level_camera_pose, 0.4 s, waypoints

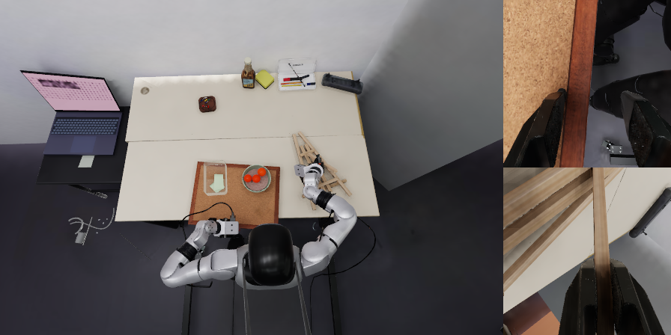R 281 991 382, 36 61 70, -26 -66 70, 10. L -95 1073 96, 57 82 6, 1 6 -100, 43. Camera 1096, -2 94 33, 100 2 0
R570748345536561570474434570010 L476768274557582506501506400043

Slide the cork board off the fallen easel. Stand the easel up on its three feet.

R570748346536561571474433570040 L476769270557582501500501400042
